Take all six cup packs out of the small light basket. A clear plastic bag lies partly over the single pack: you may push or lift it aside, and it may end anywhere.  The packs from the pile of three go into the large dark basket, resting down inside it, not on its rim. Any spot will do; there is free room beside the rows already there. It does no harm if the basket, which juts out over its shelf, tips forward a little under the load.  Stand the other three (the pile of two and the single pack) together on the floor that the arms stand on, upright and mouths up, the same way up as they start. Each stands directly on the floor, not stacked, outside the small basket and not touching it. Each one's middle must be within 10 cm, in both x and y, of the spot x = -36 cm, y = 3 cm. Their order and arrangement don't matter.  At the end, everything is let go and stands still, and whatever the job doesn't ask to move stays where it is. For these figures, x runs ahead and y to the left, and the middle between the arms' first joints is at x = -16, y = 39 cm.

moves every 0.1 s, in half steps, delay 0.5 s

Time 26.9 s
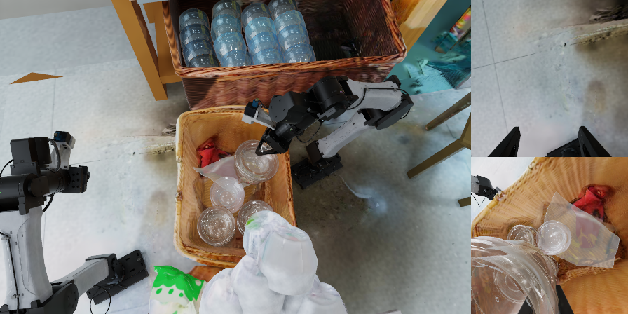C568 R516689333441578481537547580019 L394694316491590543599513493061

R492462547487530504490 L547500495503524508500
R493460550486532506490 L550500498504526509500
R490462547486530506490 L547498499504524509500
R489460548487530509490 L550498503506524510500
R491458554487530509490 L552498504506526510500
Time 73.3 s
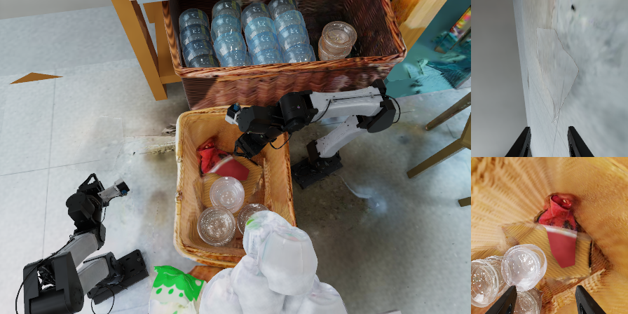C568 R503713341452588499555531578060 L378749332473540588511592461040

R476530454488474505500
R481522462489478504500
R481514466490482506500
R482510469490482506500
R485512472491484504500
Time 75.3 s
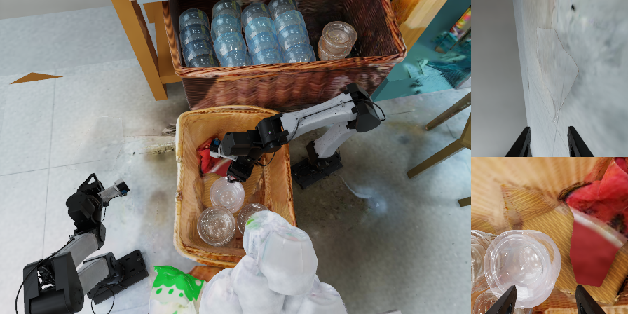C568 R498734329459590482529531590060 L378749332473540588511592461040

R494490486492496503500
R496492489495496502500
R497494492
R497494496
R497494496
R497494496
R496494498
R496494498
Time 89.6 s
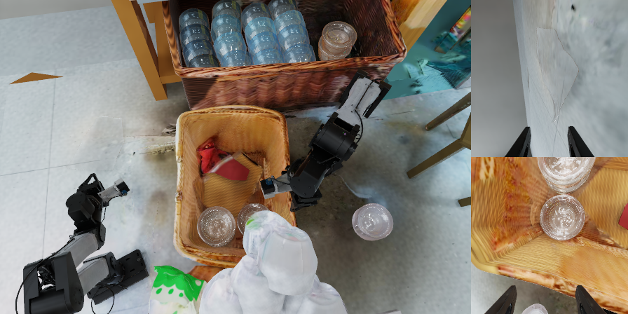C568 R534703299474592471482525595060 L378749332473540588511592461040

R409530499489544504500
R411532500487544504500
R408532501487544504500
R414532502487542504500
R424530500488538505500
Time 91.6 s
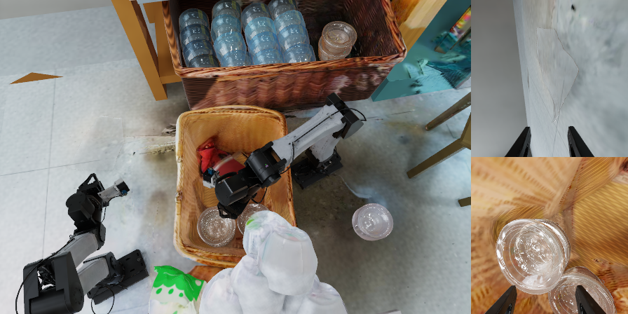C568 R493725298462590479547539579060 L378749332473540588511592461040

R491502509501506503500
R492502507503506504500
R492502507503506504500
R494502508503506504500
R494502508503506504500
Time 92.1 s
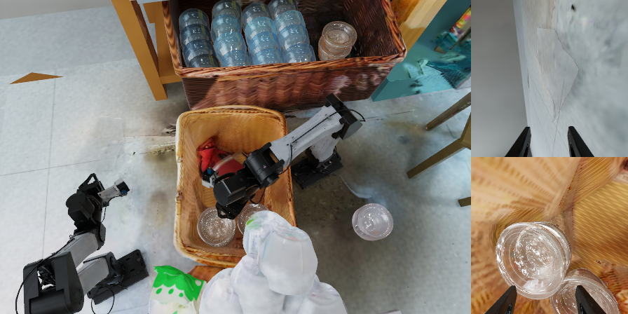C568 R492725298461590479548539578060 L378749332473540588511592461040

R494502508503506504500
R492500507503506504500
R493498505503506504500
R493498505503506504500
R492498507503506504500
R491532500507504495500
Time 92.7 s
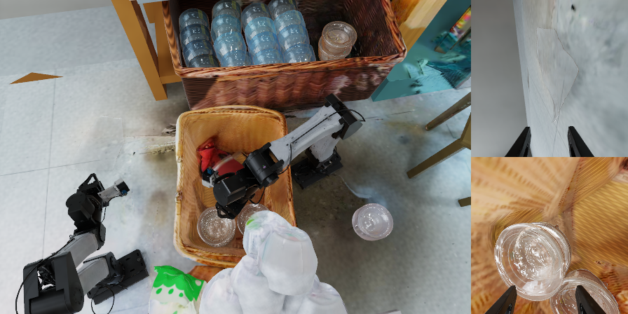C568 R492726298461590479549539578060 L378749332473540588511592461040

R490594488516498477500
R494622486520498470500
R494590490516498477500
R496528494505498494500
R496490496
R496490498
R496490498
R496490498
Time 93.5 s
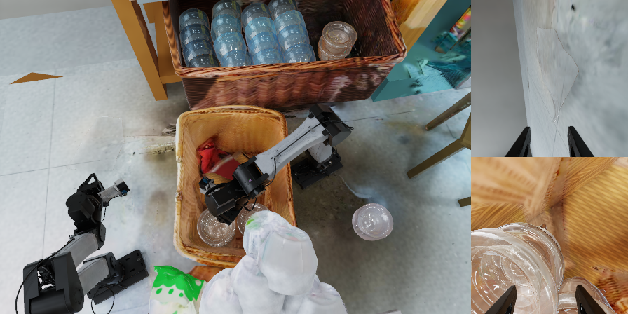C568 R492743298476596487553524581060 L378749332473540588511592461040

R496490498
R496490498
R496490498
R496490500
R496492500
R495492502
R495492502
R495492502
R496492503503502504460
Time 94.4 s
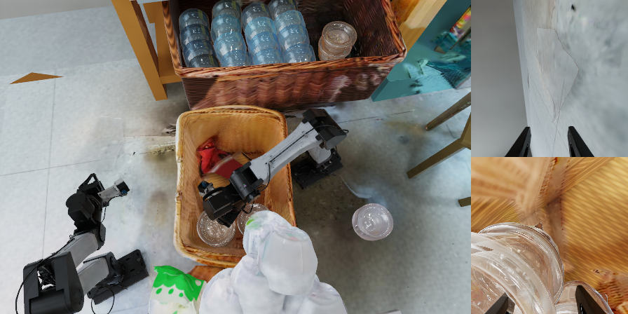C568 R492743297476596486553525581060 L378749332473540588511592461040

R496494503503502504460
R496494503501502503460
R503502508503502499478
R505506507504502497482
R505506507504502497482
R505506507504502497482
R504466509496502507490
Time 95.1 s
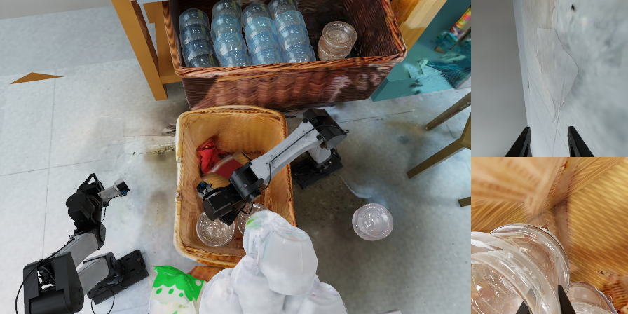C568 R490741296473595485552527581018 L378749332473540588511592461040

R502424510489502517490
R520394519487486518490
R536376527483470516490
R555382534486456511490
R565396539487448507490
R577408538489444508490
R587410537489440508490
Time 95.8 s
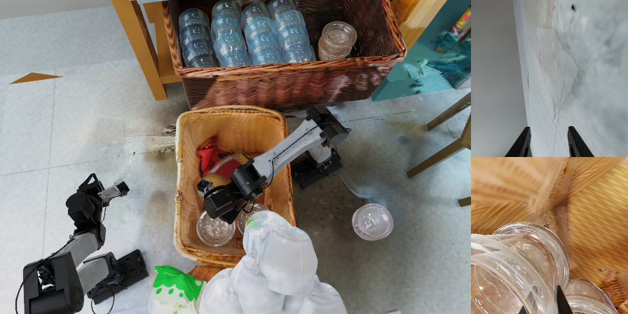C568 R491734296469593482549532581018 L378749332473540588511592461040

R595408534487440512490
R598408531486440515490
R603412527485440517490
R606414521484442519490
R606424511484442519490
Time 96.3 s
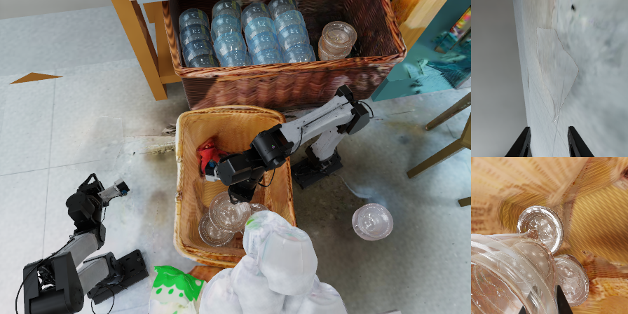C568 R502713305469589466523541588018 L378749332473540588511592461040

R608434503484442519490
R609450492487440518490
R606462486487440516490
R599478480490440515490
R594488478493440514490
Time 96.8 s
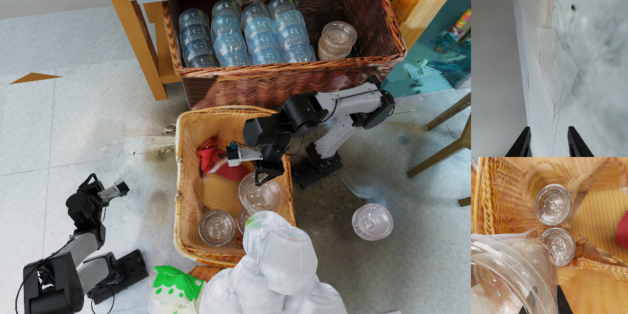C568 R520696312472582450488548587018 L378749332473540588511592461040

R588502477497438514490
R581516480501440512490
R572532485504442509490
R565540486507444508490
R558546487508444506490
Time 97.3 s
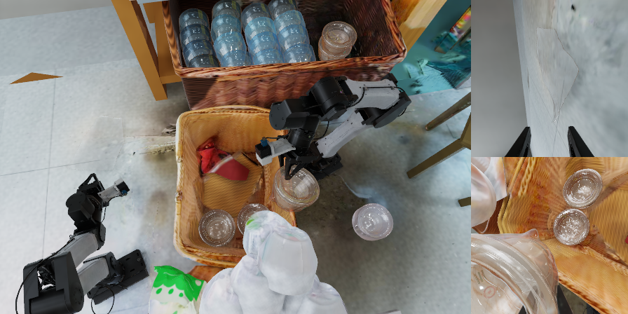C568 R538689312481577439454548575018 L378749332473540588511592461040

R553548488507446508490
R547552492510448507490
R544554493512448508490
R539556493512446508490
R537558494512448508490
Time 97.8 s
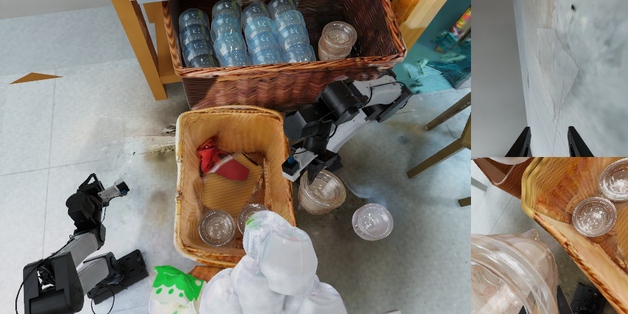C568 R552694309498580439426539554018 L378749332473540588511592461040

R536560496510448507490
R533560496511448505490
R533560496511448505490
R535562497512448504490
R534562499512448504490
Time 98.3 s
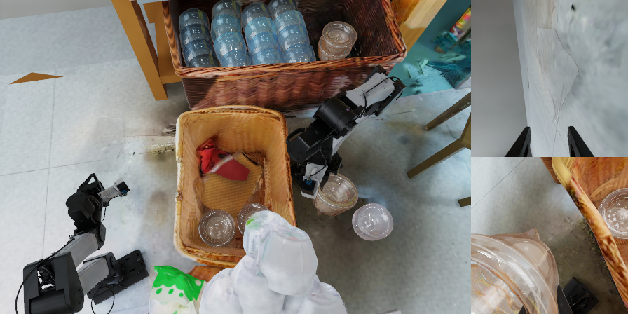C568 R561705308515585449410532528018 L378749332473540588511592461040

R533562501512448504490
R532560503512450504490
R533562505512450504490
R533562505513450502490
R530564506513450502490
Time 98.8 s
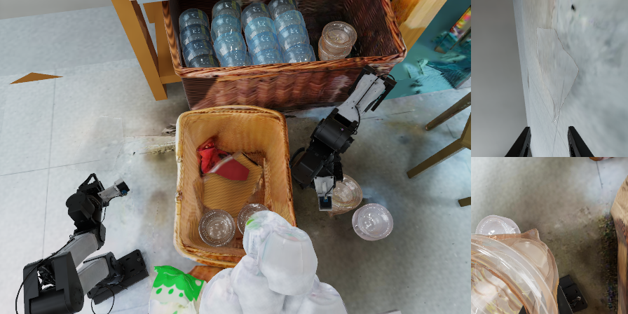C568 R568717308527590465404528498018 L378749332473540588511592461040

R530564506513450502490
R530566508513450502490
R529566510513448502490
R528566512513450500490
R526568511513450500490
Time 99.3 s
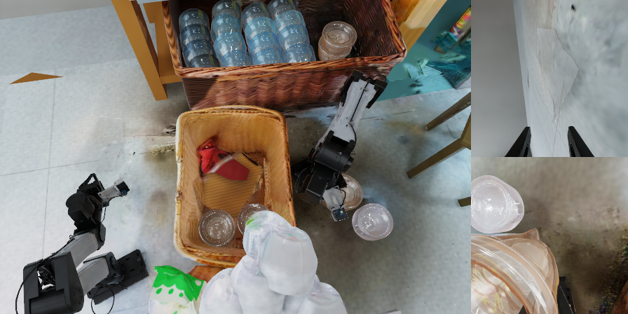C568 R574728308532593483409526467018 L378749332473540588511592461040

R525570513511450501490
R517550511509464500490
R511546510505480498490
R505542507504494497490
R507544513504498496490
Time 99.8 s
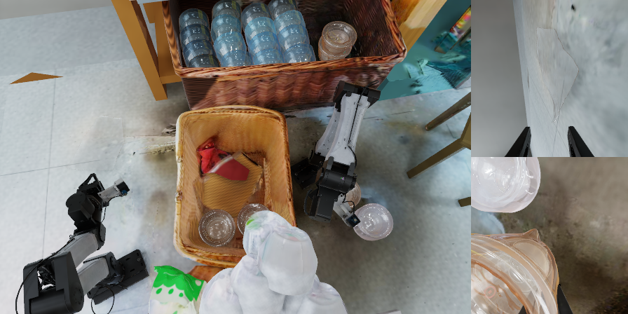C568 R579741309532595502425527440018 L378749332473540588511592461040

R507540513505500494490
R507534513505500494490
R507530513505500494490
R508526515507502495490
R510524516507502495490
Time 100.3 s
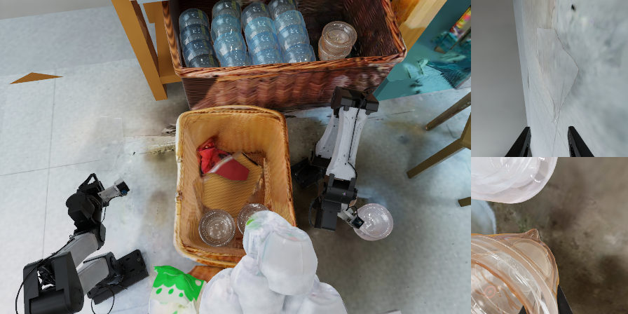C568 R580750309530595508434527430018 L378749332473540588511592461040

R509524518507502495490
R510524521508502493490
R510520521510502494490
R509514518510502494490
R509510518508502493490
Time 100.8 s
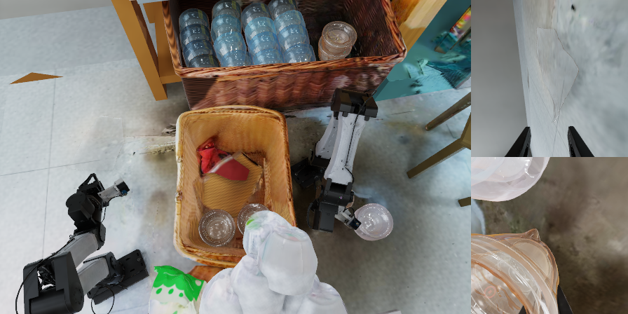C568 R580755308530595507435526429018 L378749332473540588511592461040

R509508518507502495490
R509508518507502495490
R509508518507502495490
R509508518507502495490
R509508518507502495490
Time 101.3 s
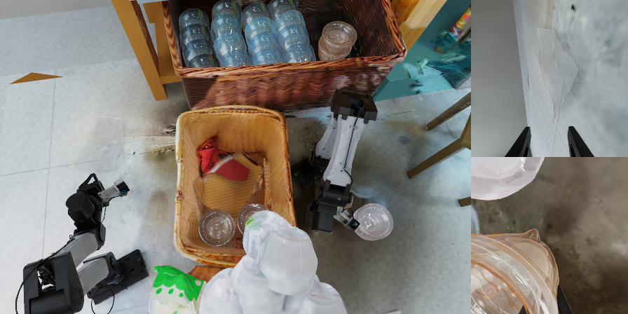C568 R580757309530595508435526429018 L378749332473540588511592461040

R509508518507502495490
R509508518507502495490
R509508518507502495490
R505508516506502496490
R504506513506502496490
R504506511505502498490
R504506511
R504506511
R502506510
R502506510
R502506510
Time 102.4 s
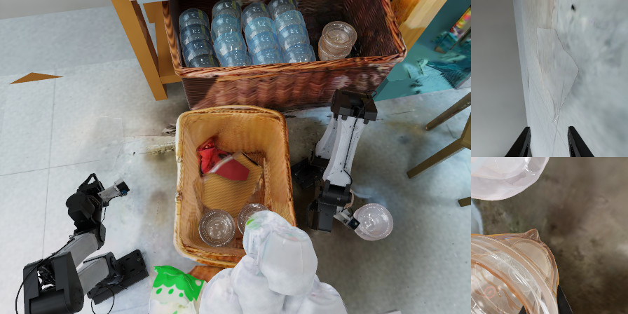C568 R581757310532594509435528429018 L378749332473540588511592461040

R502506510
R502506510
R502506510
R502506510
R502506510505500498540
R502504510505500498540
R501502507504500500534
R500496500500500500505
R499496497
R498496499
R498494499
R500494500
R499464497
